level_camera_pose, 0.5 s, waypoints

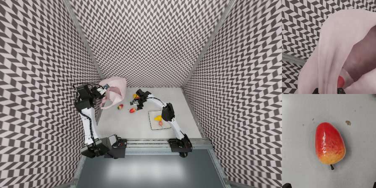R -59 801 461, -50 86 -6, -33 -12 94, 84. L -314 487 458, 17 34 93, 56 74 -37, 18. Camera 900, 0 78 63, 100 0 0
R485700365450586494467488594084 L422622365517534593556574463018

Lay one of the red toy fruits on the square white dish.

R474717364449586496470487595084 L422622364517534593556574463000
